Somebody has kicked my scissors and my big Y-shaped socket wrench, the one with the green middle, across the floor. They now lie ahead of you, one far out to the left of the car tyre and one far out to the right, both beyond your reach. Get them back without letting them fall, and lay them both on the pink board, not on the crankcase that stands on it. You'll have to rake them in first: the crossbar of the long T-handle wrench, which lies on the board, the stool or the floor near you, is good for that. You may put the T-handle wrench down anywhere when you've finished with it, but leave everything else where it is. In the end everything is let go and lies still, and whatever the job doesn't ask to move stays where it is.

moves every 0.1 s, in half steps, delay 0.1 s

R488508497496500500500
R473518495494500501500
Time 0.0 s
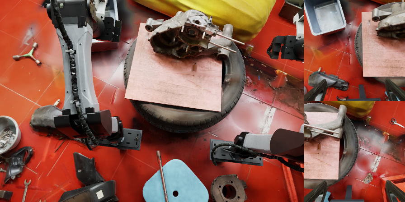C568 R607636347506589546599499489093 L460634363508587549599499486094

R450534487488500501494
R436542481486500503494
R435536479488502501500
R439534476490504501494
R439538476490506499494
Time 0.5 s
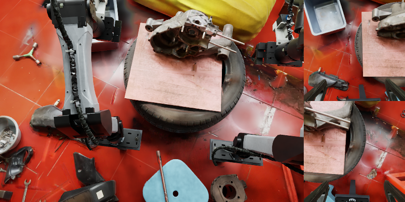C568 R595644345503593537600500494086 L460634363508587549599499486094

R437544475488506499500
R460528482492506499500
R462528482494508497495
R455532479493506495495
R439544472489502495500
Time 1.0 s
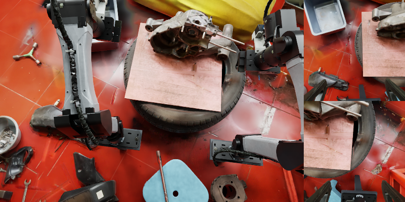C568 R583652341503595530600499495079 L460634363508587549599499486094

R459528478494504497500
R466528480496508496495
R459534478495506494495
R442546470493502493500
R461530478495504494500
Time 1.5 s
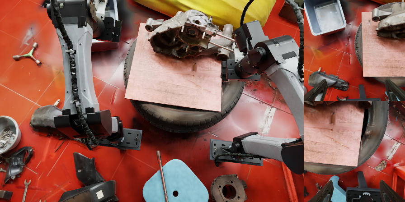C568 R572661337504597523600496499074 L460634363508587549599499486094

R466532480497506492494
R461538476497506490494
R446552467495502488500
R465538476495504492500
R468534479499506492495
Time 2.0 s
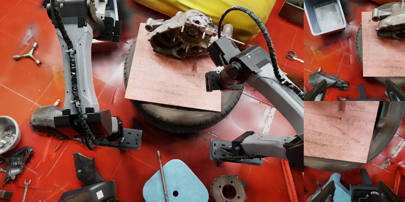C568 R560669331506598520600493503069 L460634363508587549599499486094

R463536474501506490495
R450548463499500488500
R469538473499504490500
R473536475503506492494
R469536471507504491494
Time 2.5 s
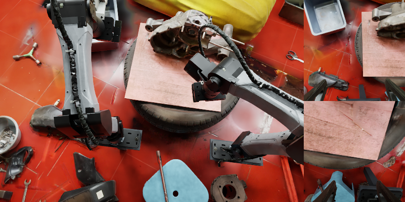C568 R551676325509598519599490505063 L460634363508587549599499486094

R456548460505500489500
R471536473503502490500
R473536475507506491500
R471536469509504491500
R461546456511500491500
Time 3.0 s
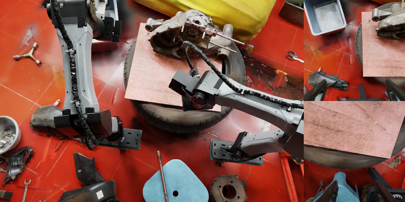C568 R542684319511597521599488507059 L460634363508587549599499486094

R475536471507502491500
R477536472512504495495
R473536469514504497495
R465546455513500495500
R477534468511502493500
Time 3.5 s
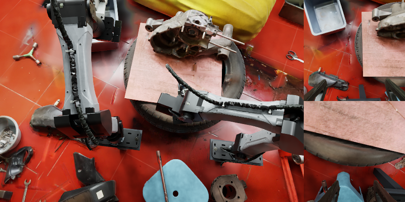C568 R533692310511596525599486510055 L460634363508587549599499486094

R479534472514504497500
R477536468516504498500
R471546455518500498500
R482536468514502497500
R483534470514502501500
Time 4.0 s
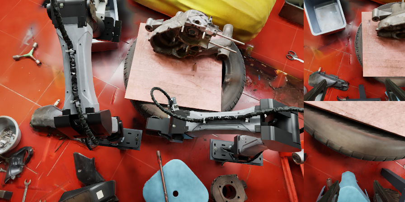C568 R525701300509595531598486513055 L460634363508587549599499486094

R479534468517502504500
R473544455519500504500
R484536467516500500500
R485536469516502502500
R482536468517502506500
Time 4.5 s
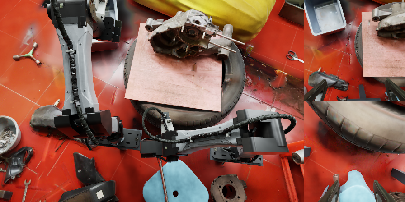C568 R518709291504593536598490515055 L460634363508587549599499486094

R477546456519500508500
R486534467517500504500
R487530475517502506500
R488524481515504506500
R488526479515502506500
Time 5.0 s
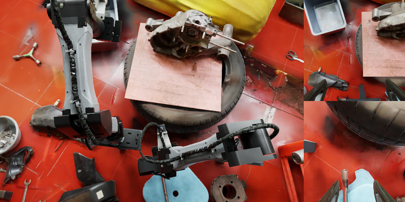C568 R513716282498591540599495516055 L460634363508587549599499486094

R488522479515500504500
R488516485513500507500
R489508491513502505500
R489506495513502505500
R494504497512500503500
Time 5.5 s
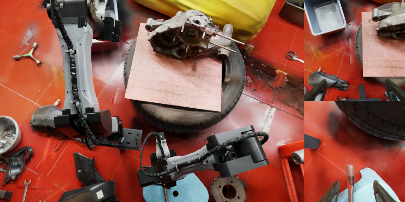C568 R511721277494590543599499516055 L460634363508587549599499486094

R496506496512500501500
R496504496512500501500
R496506496512500501500
R498504498512500499500
R500500502510500499500
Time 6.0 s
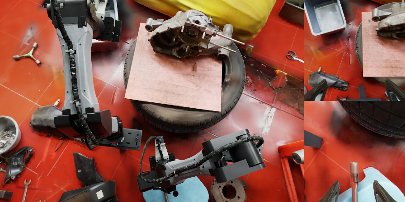C568 R509723274491589544599501516055 L460634363508587549599499486094

R501496506510500497500
R503494510510500497500
R505494510510500497500
R505494510510500497500
R505496510510498495500
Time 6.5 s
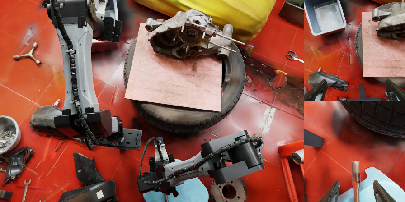C568 R509724274490589545599503516055 L460634363508587549599499486094

R507498507508498495500
R509500505504500496500
R506500503
R504500502
hold
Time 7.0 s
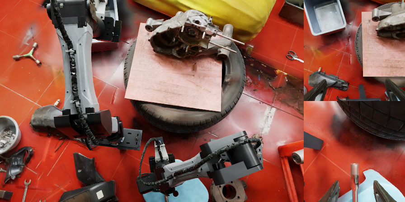C568 R509723275492587548599500516055 L460634363508587549599499486094

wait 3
R500506498
R500514498
R498530498
R496542496
R494550497498500502495
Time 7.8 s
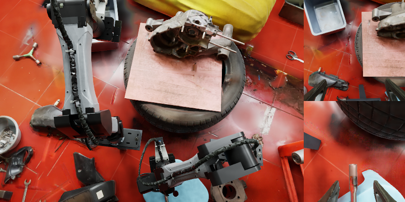C568 R510725275493587549599498516055 L460634363508587549599499486094

R491552495498500504495
R491548495
R491546495
R493536495499498506500
R494530497
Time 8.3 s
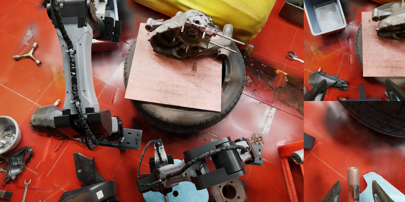C568 R509735275494587549599498516051 L460634363508587549599499486094

R496520496
R500514498
R502510500
R504508500
R506506501500500500495
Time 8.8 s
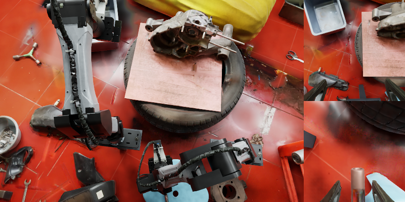C568 R508737274492587548599500516051 L460634363508587549599499486094

R506506501500500498495
R504504502500500500492
R502502500500500500492
R502500500500500500492
R500500500500500500492
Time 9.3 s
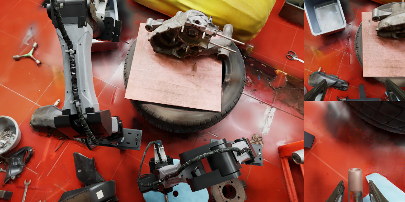C568 R509738274492587548599500517039 L460634363508587549599499486094

R500500500500500500492
R500500500500500500492
R500500500500500500492
R500500500500500500492
R500500500500500500492
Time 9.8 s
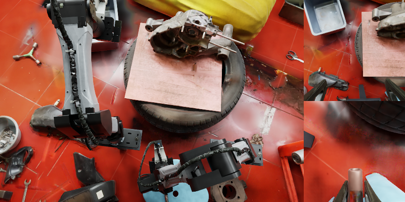C568 R509738274492587548599500517025 L460634363508587549599499486094

R500500500500500500492
R500500500500500500492
R502500500500500498492
R502500500500500498495
R502500500500500498495
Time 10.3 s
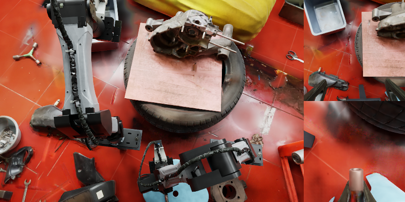C568 R509738274491587548599500517017 L460634363508587549599499486094

R502476498492500497506
R502454498483500496500
R503414492469500493500
R500378482455500495500
R496360466449498495500
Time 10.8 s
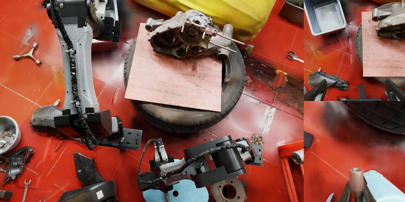C568 R510733274494590543599499516017 L460634363508587549599499486094

R503360453445496492500
R508370439442496488500
R512372428440496488500
R519372417438496488500
R523372409436496489500
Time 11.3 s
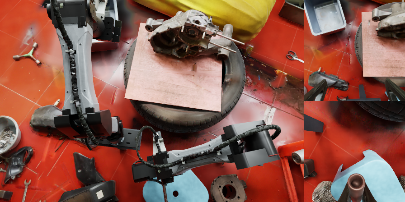C568 R509710268498599516599500515017 L460634363508587549599499486094

R525376399436496489500
R525378391435498491500
R524396401443498492500
R523410411449500495500
R517430434460500498500
